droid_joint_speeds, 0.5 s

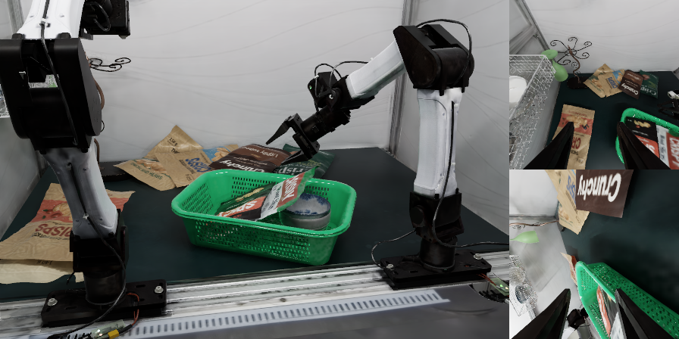R joints 17 97 62 -15 -38 56, 370 -77 146, 30 73 -61, -25 -56 -79, 58. L joints -4 65 102 -68 0 0, 277 293 440, 85 -4 -52, -5 -100 0, 56. Camera -674 168 507, 92 -16 -36, -17 -98 0

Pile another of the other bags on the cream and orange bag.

[-0.10, 0.44, 0.13, 0.53, 0.00, 0.21, 0.33, 0.00, 0.00, 0.00, 0.00, 0.00, 0.00, 0.36]
